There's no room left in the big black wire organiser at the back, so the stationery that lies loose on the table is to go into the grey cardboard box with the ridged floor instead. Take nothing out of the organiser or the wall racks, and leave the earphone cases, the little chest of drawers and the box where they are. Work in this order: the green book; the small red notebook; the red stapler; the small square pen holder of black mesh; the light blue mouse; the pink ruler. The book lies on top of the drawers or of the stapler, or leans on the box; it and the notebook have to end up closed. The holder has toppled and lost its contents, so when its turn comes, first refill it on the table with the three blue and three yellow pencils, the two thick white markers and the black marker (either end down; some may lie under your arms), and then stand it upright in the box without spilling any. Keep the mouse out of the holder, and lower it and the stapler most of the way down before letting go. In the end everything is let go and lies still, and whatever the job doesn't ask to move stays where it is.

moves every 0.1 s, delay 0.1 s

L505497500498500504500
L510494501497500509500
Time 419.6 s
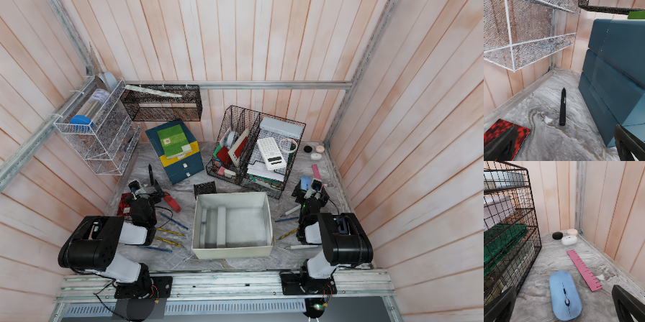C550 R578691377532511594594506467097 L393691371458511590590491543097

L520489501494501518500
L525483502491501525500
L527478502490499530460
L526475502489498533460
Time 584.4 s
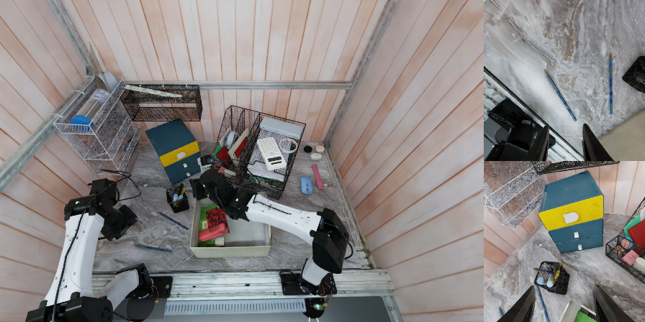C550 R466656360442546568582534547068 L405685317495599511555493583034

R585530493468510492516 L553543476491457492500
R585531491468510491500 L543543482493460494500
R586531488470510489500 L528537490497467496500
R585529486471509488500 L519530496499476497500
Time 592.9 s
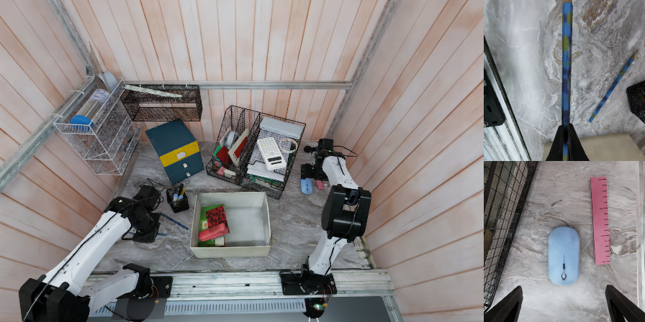C550 R582698391504594533600499491084 L418692322501600509506491599006

L515456530509504468495
L516457533509503467495
L517456535511502466495
L517455535511501465495
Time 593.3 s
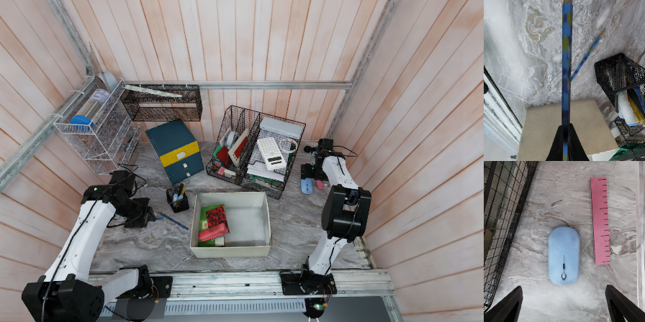C550 R582698391504594533600499491084 L419680331530594516499484599006

L516455535512499465495
L515454535511498464495
L514453535511498464495
L513453536510497464495
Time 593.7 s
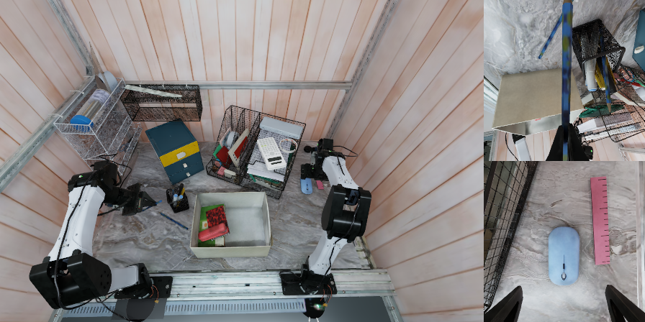C550 R582698391504594533600499491084 L420669342557578525487479597006

L512454536509497464495
L511457535507497463495
L509459535506496463495
L508469532505497465495
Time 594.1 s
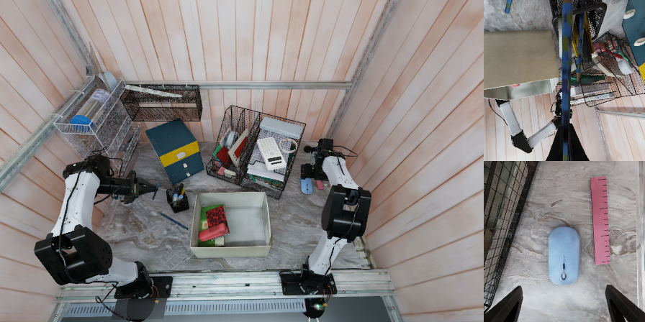C550 R582698391504594533600499491084 L422660352578555530476482596006

L507476529505498468495
L506487523504499474495
L504494520504499479495
L503493513505499486495
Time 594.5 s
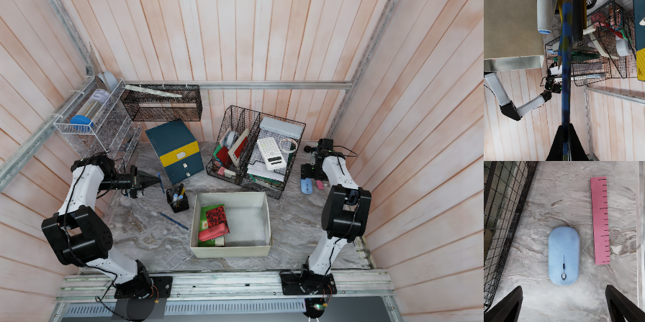C550 R582698391504594533600499491084 L423659359589534530472490595006

L502493508505499490495
L501492505505499494495
L501492505504499495495
L500494505503499496495
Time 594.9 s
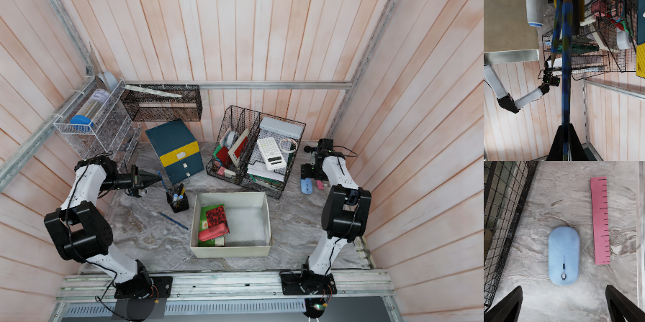C550 R582698391504594533600499491084 L424659360590529531471490595006

L500494504503499496495
L500495504503499497495
L500497503
L500499502
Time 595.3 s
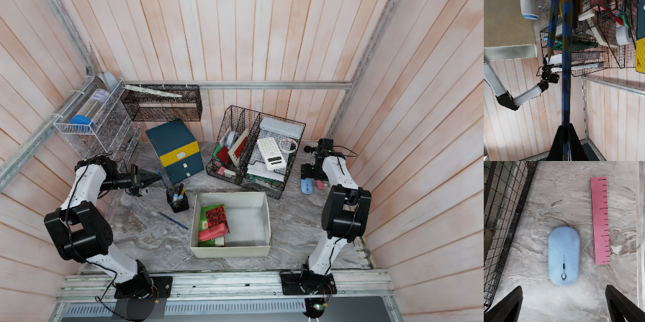C550 R582698391504594533600499491084 L424658361591526532470488595006

hold
hold
hold
hold
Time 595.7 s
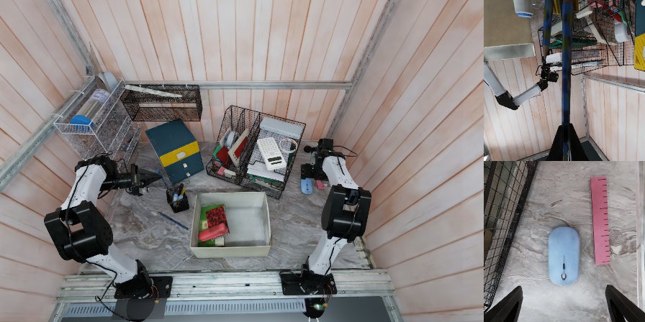C550 R582698391504594533600499491084 L424658361591525533470487594006

hold
L500510501499500500509
L500519503
L500530504
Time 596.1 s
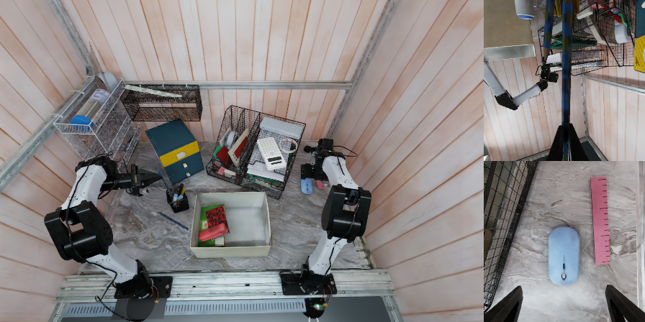C550 R582698391504594533600499491084 L424660361591525533469489594007

L499536507
L498540509
L498540510
L499536509503501502500
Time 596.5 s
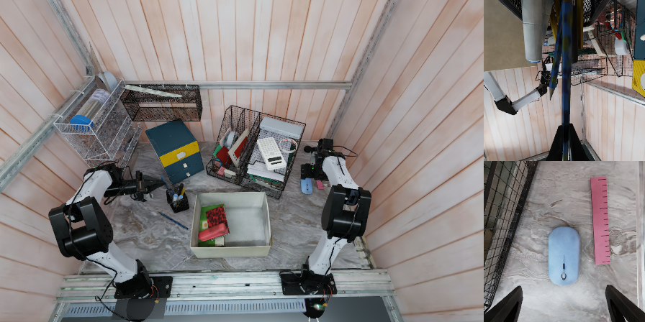C550 R582698391504594533600499491084 L423672362591525533469491595007

L499532509504501502500
L499528508504501502500
L499527507503501501500
L500524506
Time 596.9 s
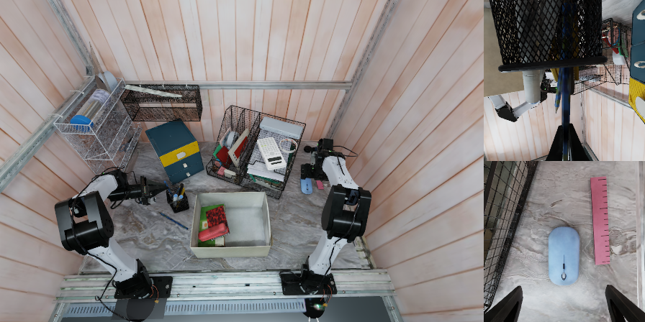C550 R582698391504594533600499491084 L423682364591525533469490594007

L500522505
L501514503
L501507503
L501503502502501501514
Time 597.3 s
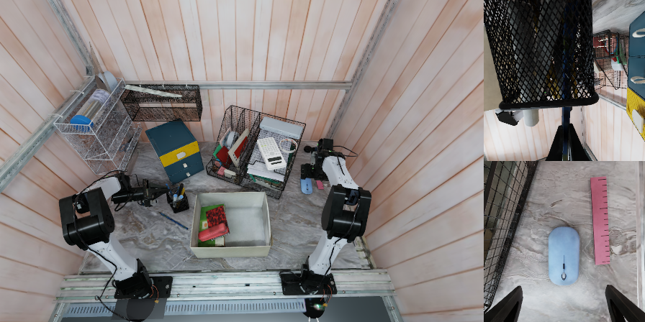C550 R582698391504594533600499491084 L422687365591525533469489594007

L501501501501501501514
L502501501501501501509
L502501501
L501501501
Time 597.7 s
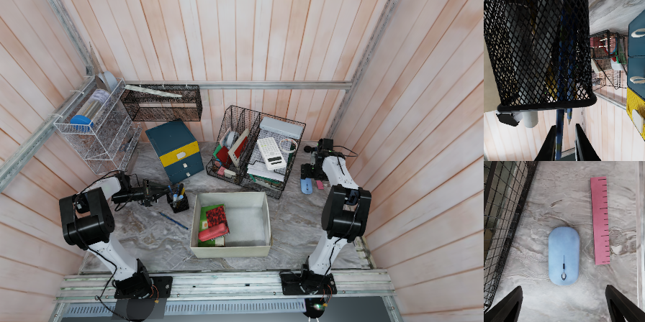C550 R582698391504594533600499491084 L423687365591525533469488594020

hold
hold
hold
hold
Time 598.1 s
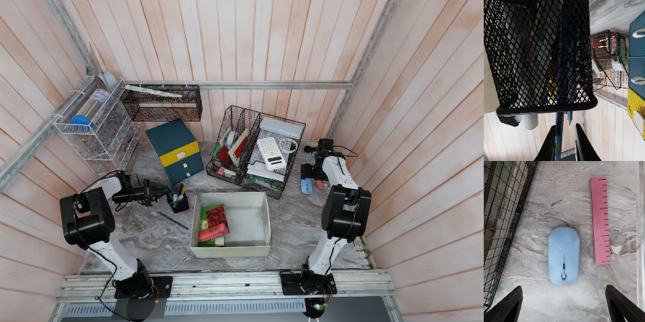C550 R582698391504594533600499491084 L423687365591525533469488595020

hold
L494491497
L488483494500500500500
L481473490
L476468485
L477473478499502508500
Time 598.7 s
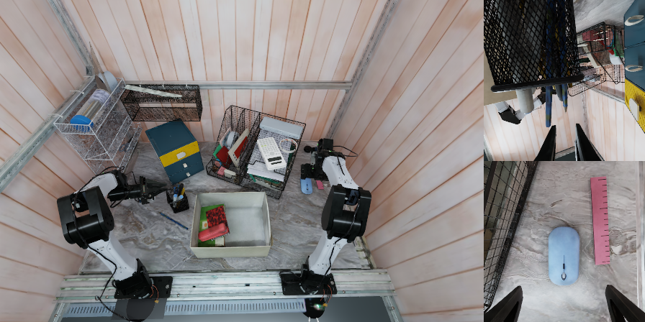C550 R582698391504594533600499491084 L418680365591524534469484594020

L481480473501504517500
L487493472502509525515
L490499473504512530515
L491507476503515533508
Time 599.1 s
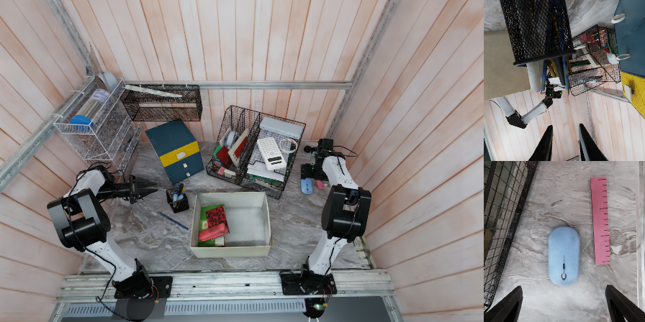C550 R582698391504594533600499491084 L413677360587539531477476594034

L491514477501516534500
L490519479499517534500
L490520481498518535500
L487522483498519535500
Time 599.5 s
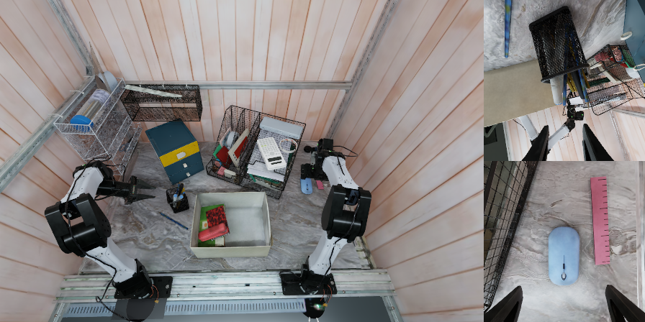C550 R582698391504594533600499491084 L412682355576563517500474596035

L484522485497519536500
L482525488496519535500
L481526490495519535500
L483531493494518531500
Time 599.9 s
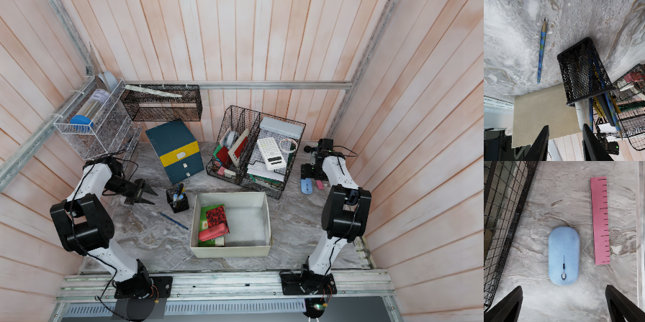C550 R582698391504594533600499491084 L411689352559580501524481595035

L485536496493516529500
L488537499494511522500
L491535499495507518500
L491524498497503512500
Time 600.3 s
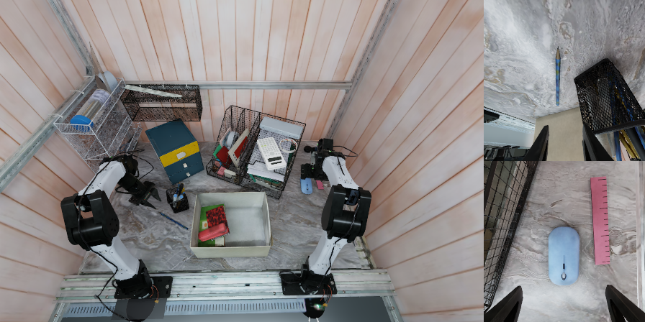C550 R582698391504594533600499491084 L411699351538592486544495590035

L491514499499501509500
L491507500500500507500
L492505498499499506500
L493505497498499505500
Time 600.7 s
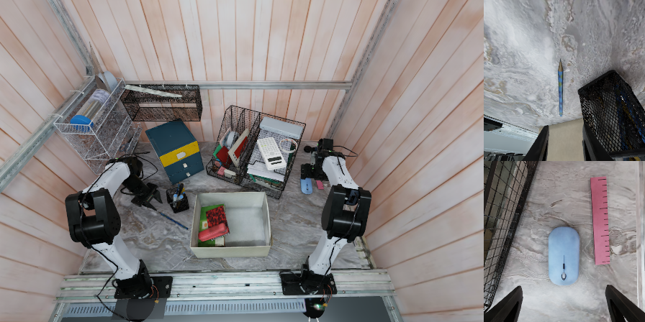C550 R582698391504594533600499491084 L410701351534593486545497589035

L494504496498499504500
L495504497499499503500
L497502498
L498501499
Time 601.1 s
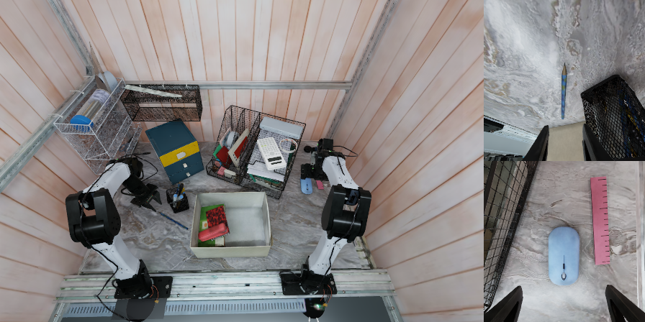C550 R582698391504594533600499491084 L409703350532594485545500590035

hold
hold
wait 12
L503510500503501499500
L506522499506501497500
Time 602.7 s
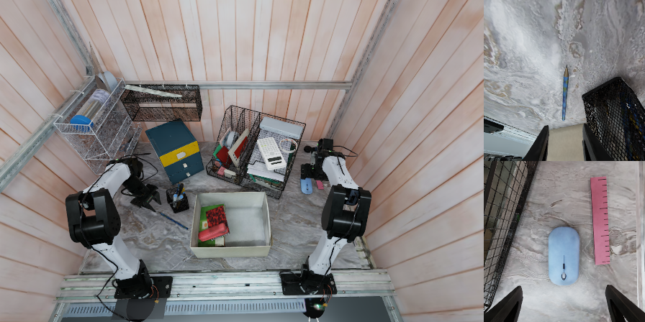C550 R582698391504594533600499491084 L409703350531594485544499590035

L509533499508501496500
L510537504510501495500
L509532511511501496500
L508527515510501497500
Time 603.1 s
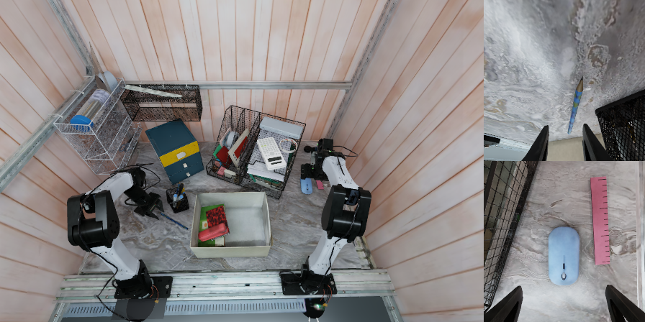C550 R582698391504594533600499491084 L411715345533593487544497590035

L507519516508501498500
L506516513506501498500
L505512509503501497500
L504509505
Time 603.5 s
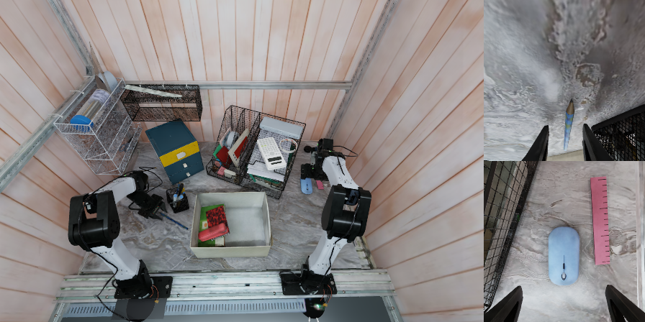C550 R582698391504594533600499491084 L412718348532594493545491589035

L504507504
L504507502
L504507501499500497500
L504507501498500497500
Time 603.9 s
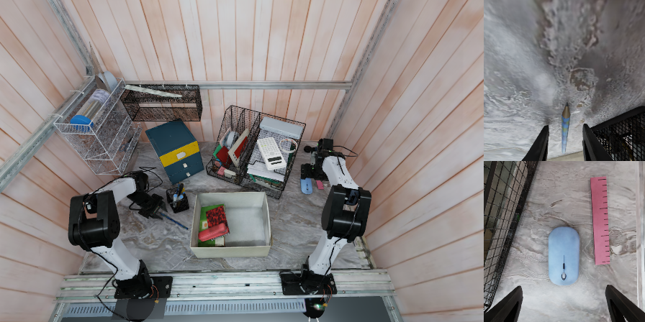C550 R582698391504594533600499491084 L412719349533594495545489589035

L504506501
L503503500
L503503500
L501502500500500499466
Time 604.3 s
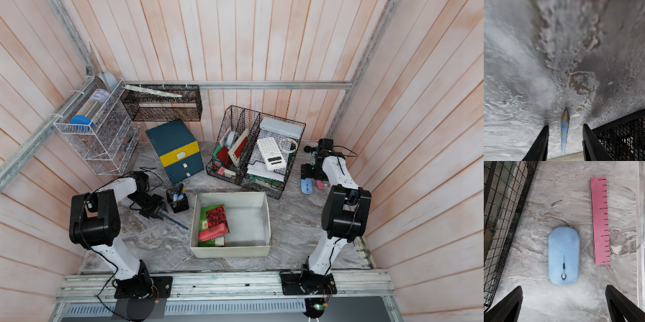C550 R582698391504594533600499491084 L412720349534594494545489589035

L500500500500500500466
L500499500500500501486
L499499500500500501495
L499499500500500501495
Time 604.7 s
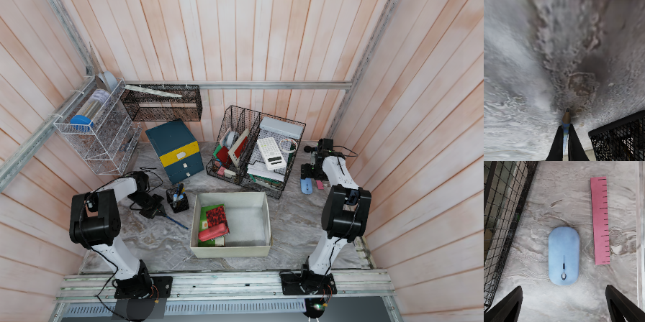C550 R582698391504594533600499491084 L412720349534594494545489589007

L499499500500500501495
L500488500
L500477500
L496456495506503501495
L492438491513507502495
L493432489521512504495
L494437490525515506495
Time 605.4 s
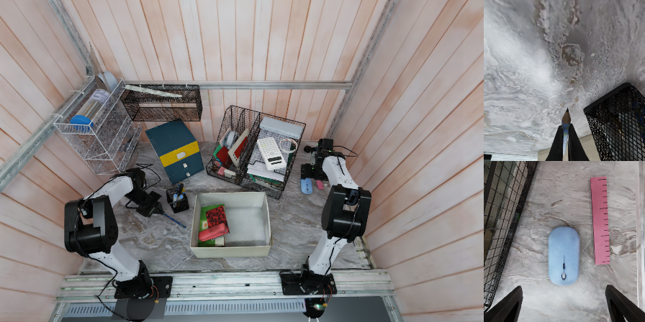C550 R582698391504594533600499491084 L411706348533595503549480585006

L499449494527517507495
L502459496527518508495
L504465499527519509495
L506465505529519510495
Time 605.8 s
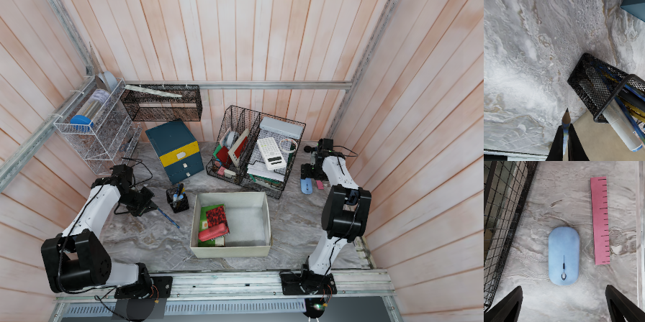C550 R582698391504594533600499491084 L412692345528593524563464568006

L507463510531520511495
L509461513532520513495
L509458515532520514495
L509456517532520515495
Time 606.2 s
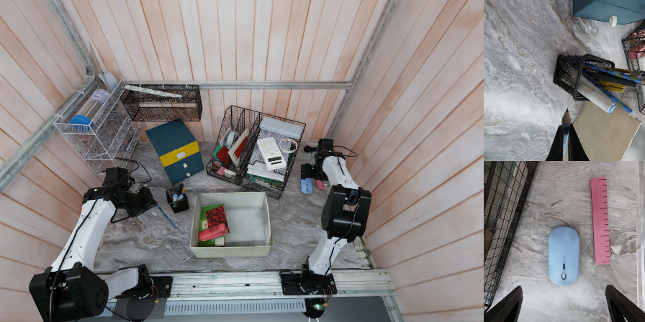C550 R582698391504594533600499491084 L415682346526586543579455543006

L507454518532519517495
L507452519533518519495
L507449520533517521495
L507446521534516522495
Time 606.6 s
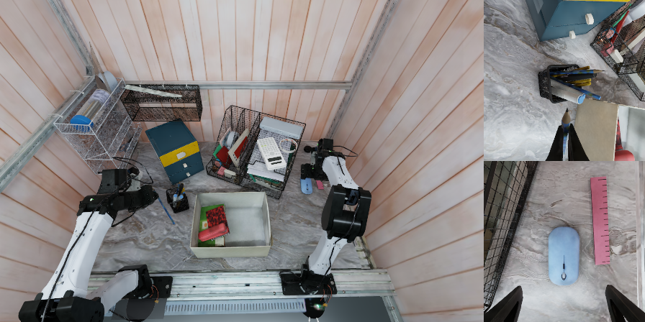C550 R582698391504594533600499491084 L419672349525578558589458518006

L506445522534515523495
L505442524535514523495
L505443526537512524495
L505443528538511524495
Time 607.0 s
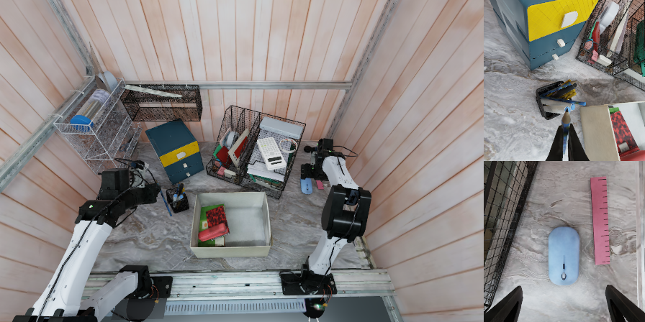C550 R582698391504594533600499491084 L423662353523565572597478489006

L506454528537509522495
L506469527534507520495
L504485523527504514495
L503489520524502508495
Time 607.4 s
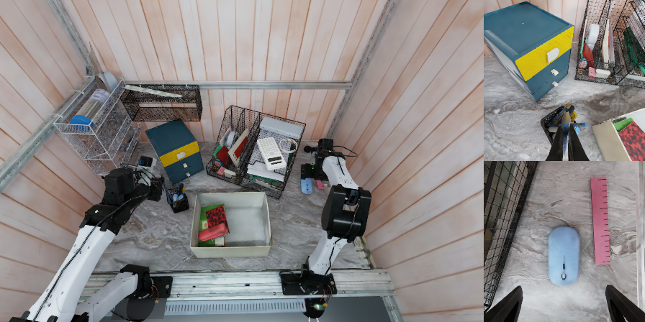C550 R582698391504594533600499491084 L427660359522552583597500474006

L500480516520500504495
L499473512518499502495
L499467510516499501495
L498470507514498500495
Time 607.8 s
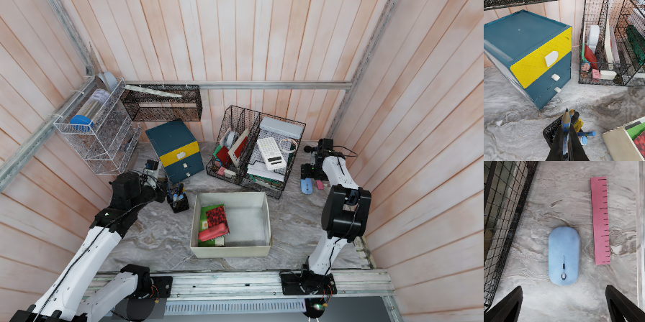C550 R582698391504594533600499491084 L427661361521546586596505473006

L498474505512499500495
L498476504511499500495
L498480504509499500495
L499486503506499500495
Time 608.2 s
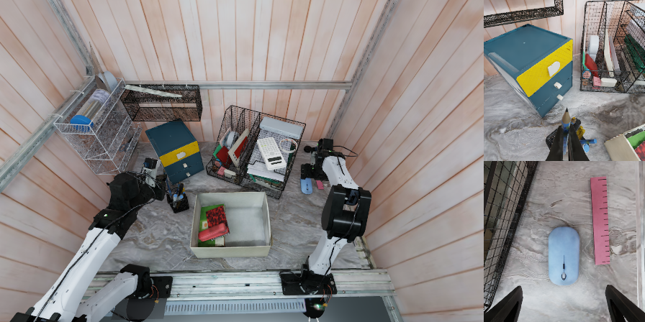C550 R582698391504594533600499491084 L427657362521540589596508474006

L499493503503499500495
L500496501
hold
hold
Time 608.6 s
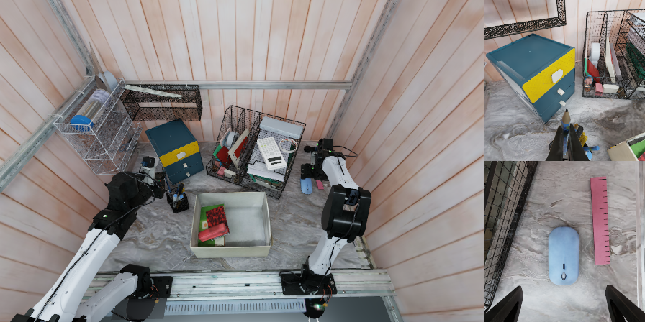C550 R582698391504594533600499491084 L426655363520537591597509475006

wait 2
L499510500500500500509
L497519501
L495533501
L494540500
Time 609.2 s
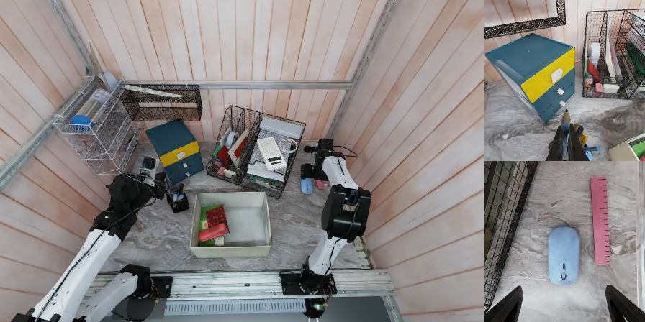C550 R582698391504594533600499491084 L426660363520537591596509475007

L493540501
L494536501
L496530502503502499500
L497526502503502499500
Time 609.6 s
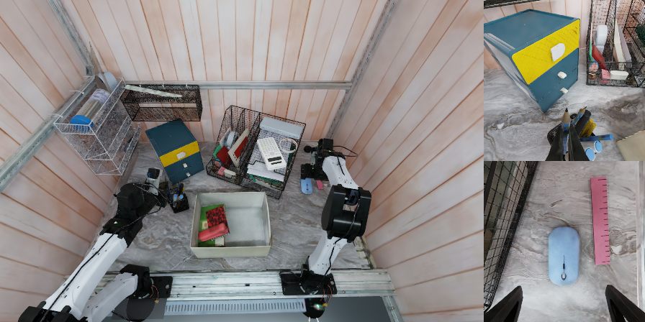C550 R582698391504594533600499491084 L424674362518540590597509477007

L499523503503502499500
L499524503503502499500
L499523502
L498520501
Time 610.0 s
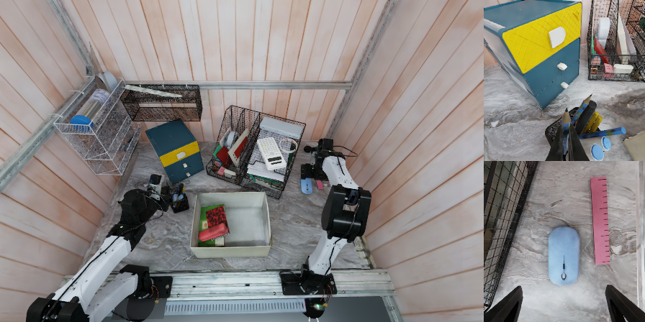C550 R582698391504594533600499491084 L423682362518539590597509476007

L499510501
L500505501
L501503501501502499514
L501504500500502499514
